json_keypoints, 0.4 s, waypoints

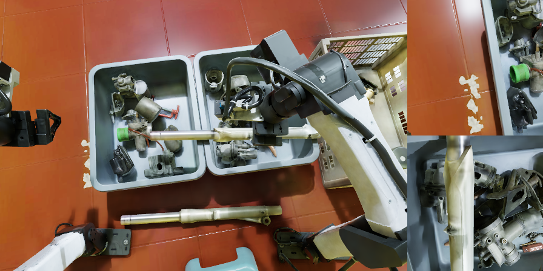R 296 -120 235, 10 19 -98, 99 2 11, 90. L 267 352 296, 48 -1 -88, -1 -100 1, 91. Camera 102 -10 784, 27 2 -96, 2 -100 -1
{"right": {"points": [283.3, -142.4, 352.6, 241.0, -121.0, 229.4, 350.6, -118.7, 241.5]}, "left": {"points": [209.6, 353.5, 401.0, 267.0, 296.6, 296.3, 268.0, 407.9, 295.5]}}

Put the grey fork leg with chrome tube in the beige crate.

{"right": {"points": [277.8, -134.4, 355.1, 234.3, -115.8, 231.5, 345.0, -112.1, 243.3]}, "left": {"points": [210.1, 353.1, 400.6, 266.4, 295.9, 295.4, 268.8, 407.2, 295.1]}}
